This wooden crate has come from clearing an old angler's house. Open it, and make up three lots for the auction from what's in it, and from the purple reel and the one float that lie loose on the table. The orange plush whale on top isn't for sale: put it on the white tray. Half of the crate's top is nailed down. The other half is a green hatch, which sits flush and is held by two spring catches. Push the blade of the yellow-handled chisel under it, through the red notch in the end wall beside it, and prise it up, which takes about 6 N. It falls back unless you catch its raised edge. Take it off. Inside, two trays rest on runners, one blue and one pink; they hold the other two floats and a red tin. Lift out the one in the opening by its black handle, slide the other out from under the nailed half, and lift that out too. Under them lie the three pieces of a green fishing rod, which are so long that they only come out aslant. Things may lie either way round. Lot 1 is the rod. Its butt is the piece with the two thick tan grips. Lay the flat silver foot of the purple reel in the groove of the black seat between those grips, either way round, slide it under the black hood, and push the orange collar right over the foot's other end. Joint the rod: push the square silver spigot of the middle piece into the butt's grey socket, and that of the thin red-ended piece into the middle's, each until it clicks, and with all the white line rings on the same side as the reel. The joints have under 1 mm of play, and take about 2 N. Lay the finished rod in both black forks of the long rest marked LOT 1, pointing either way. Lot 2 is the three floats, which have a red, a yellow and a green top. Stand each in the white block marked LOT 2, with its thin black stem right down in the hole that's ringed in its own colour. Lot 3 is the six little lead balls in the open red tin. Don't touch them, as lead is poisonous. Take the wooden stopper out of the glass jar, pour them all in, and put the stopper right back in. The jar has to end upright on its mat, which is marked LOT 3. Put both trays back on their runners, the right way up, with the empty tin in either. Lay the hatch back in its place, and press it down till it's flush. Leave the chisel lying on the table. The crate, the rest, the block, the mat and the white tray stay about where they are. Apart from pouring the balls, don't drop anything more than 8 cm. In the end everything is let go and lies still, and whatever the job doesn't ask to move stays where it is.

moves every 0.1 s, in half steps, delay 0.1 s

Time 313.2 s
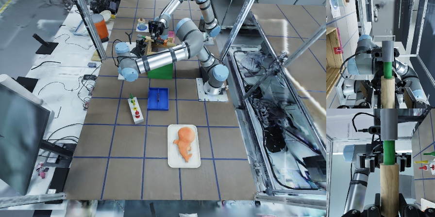C561 R486665481467500406500600500024 L473665480535501594499400502046

L511498524
L509498520
L506498518
L506498516
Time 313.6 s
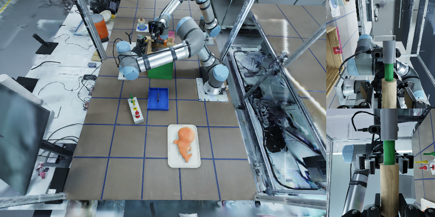C561 R486665481467500406500600500024 L474666482535501594499400502046

L506498516
L506498514
L506496514
L506496512
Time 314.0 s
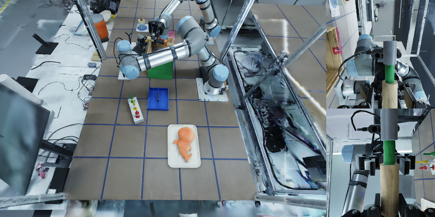C561 R486665481467500406500600500024 L475666484535501594499400502046

L504496512
L504496510
L504496510
L504496508
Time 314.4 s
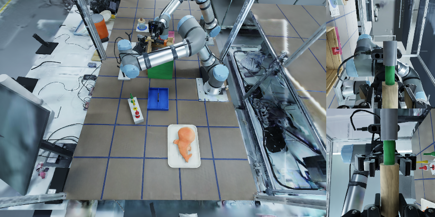C561 R486665481467500406500600500024 L475666486535501594499400502046

L504496506
L504498506
L504498506
L504498508
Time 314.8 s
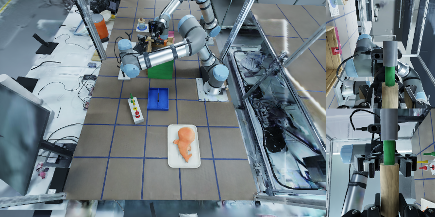C561 R486665481467500406500600500024 L476666486535501594499400502046

L504496508
L504496508
L504496508
L504496508
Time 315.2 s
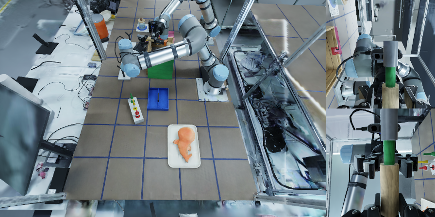C561 R486665481467500406500600500024 L476666487535501594499400502046

L502498508
L502498506
L502498504
L502496502
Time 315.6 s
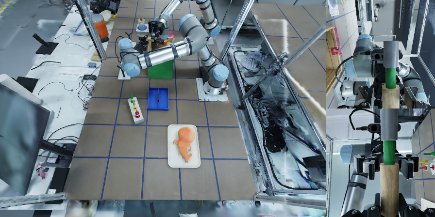C561 R486665481467500406500600500024 L476666488535501594499400502046

L502496500
L502496500
hold
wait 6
L498500500500500500460
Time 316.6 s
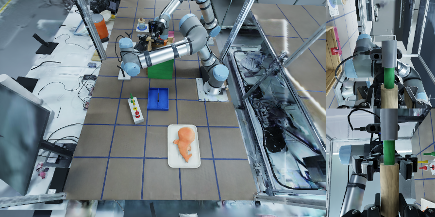C561 R486665481467500406500600500024 L477665488535502594500400502046

L498500500500500500460
L498500500500500500460
hold
L500502500500500500464
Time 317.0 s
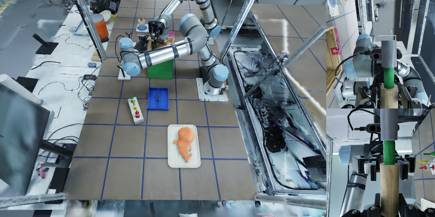C561 R486665481467500406500600500024 L477665488535502594500400502030

L500502500500500500476
L500502500500500500476
L500502500500500500476
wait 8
R500498500500500500523
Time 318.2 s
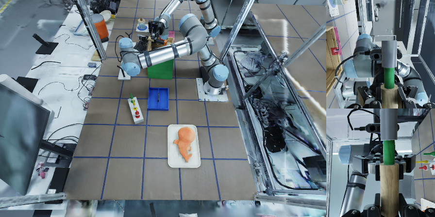C561 R486665481467500406500600500025 L477665488535502594500400502024

R500498500500500500523
R500498500500500500523
R500498500500500500523
R500498500500500500521
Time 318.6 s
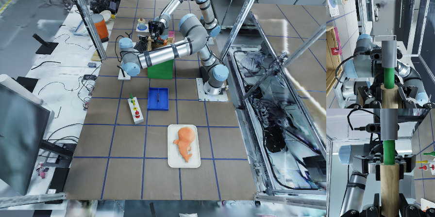C561 R486665481467500406500600500034 L477665488535502594500400502024

R500498500500500500506
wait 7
R504500512
R509502522
R513502534
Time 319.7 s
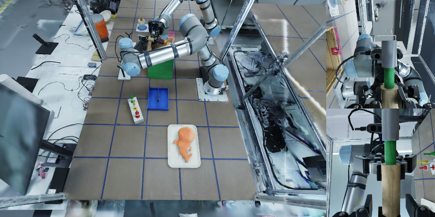C561 R486665481467500406500600500048 L477665488535502594500400502024

R515502542
R517502544
R517502542
R517500544
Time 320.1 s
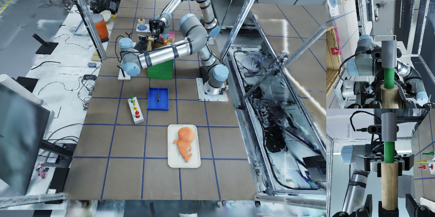C561 R487665485467500406500600500048 L477665488535502594500400502024

R517500544500502498500
R517498546500504496500
R517498546500504494500
R515500540500504494500
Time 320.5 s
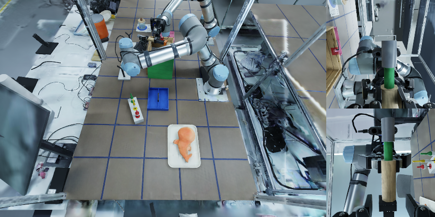C561 R489665491466500406500600500048 L477665488535502594500400502024

R513496536502508488500
R513494534502510482500
R511492532503512478500
R509492528501512478500
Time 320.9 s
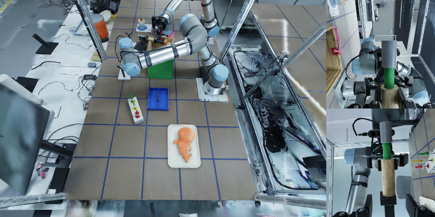C561 R491664495464502407505600500048 L477665488535502594500400502024

R509488526503518470500
R507486524503522464500
R504482518505526456500
R506480512505530450500
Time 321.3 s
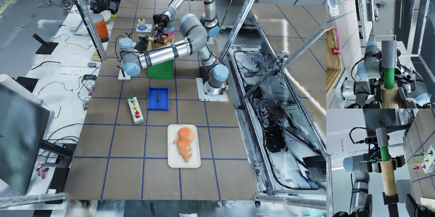C561 R491662499458508410517599500048 L477665488535502594500400502024

R504480508505532448500
R504480506505532446500
R504480504507532446500
R504480502507532444500
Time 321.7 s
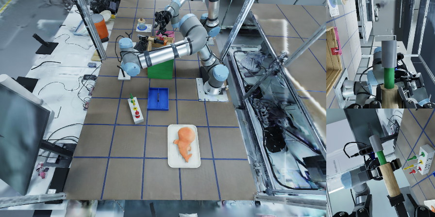C561 R492659500449519416537593499048 L477665488535502594500400502024

R504480502507530448500
R502478502505530450500
R502484500503522464500
R502490500501514476500
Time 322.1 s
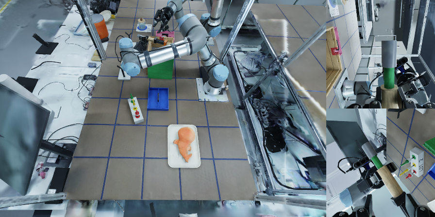C561 R492657500445533424556582495048 L477665488535502594500400502024

R502494500502508486500
R502498500500504492500
hold
hold
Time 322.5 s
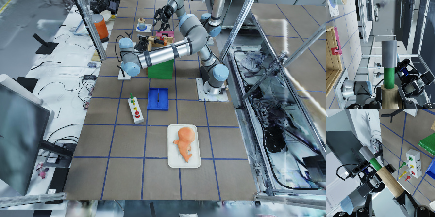C561 R492656500444538427562578492048 L477665488535502594500400502024

hold
R496504500502502498500
R480516507504506494500
R456536517506512486500
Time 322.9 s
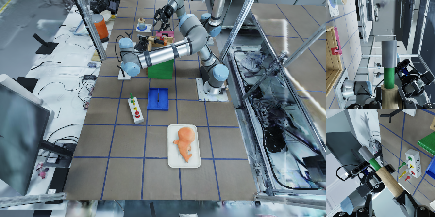C561 R492656500444539427563577492048 L477665488535502594500400502024

R427564534509520476500
R397594551513528464500
R374622573519538451500
R359648596523546443500
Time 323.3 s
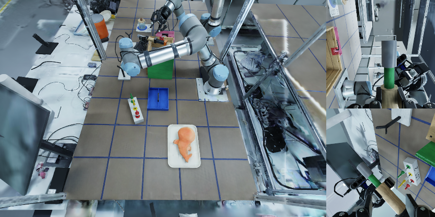C561 R484662503443546433570571490048 L477665488535502594500400502024

R351670618526552435500
R387638599521542447500
R389650617524546443500
R396664637528552439500
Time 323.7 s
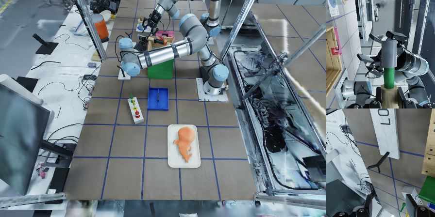C561 R468680515445566449582554481048 L477665488535502594500400502024

R398684667534558431500
R424650638529548445500
R434656658532552441500
R449660675536554437500
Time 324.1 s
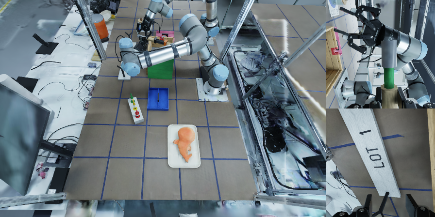C561 R456699532455584469588535468048 L477665488535502594500400502024

R461668701542558429500
R474632665534546443500
R491628676536548441500
R505622684538546441500
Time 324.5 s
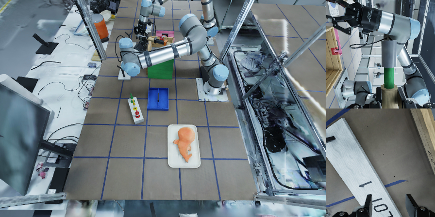C561 R451717553475596491586518452048 L477665488535502594500400502024

R517620700544548437500
R530612707546548433500
R541596705548546435500
R547578693546540437500
